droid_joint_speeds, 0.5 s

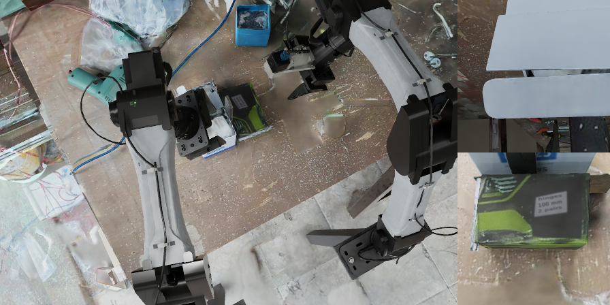R joints -10 120 101 -76 -39 -94, 397 -181 119, 4 63 -78, 99 -11 -4, 71. L joints -18 122 123 -89 34 -97, 364 3 193, -14 -54 -83, 98 -21 -3, 64. Camera 179 76 986, 16 -9 -98, -48 -88 0

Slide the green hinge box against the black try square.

[0.00, 0.00, 0.00, 0.01, 0.00, 0.02, 0.24, 0.04, -0.14, -0.14, -0.06, 0.02, 0.21, 0.30]
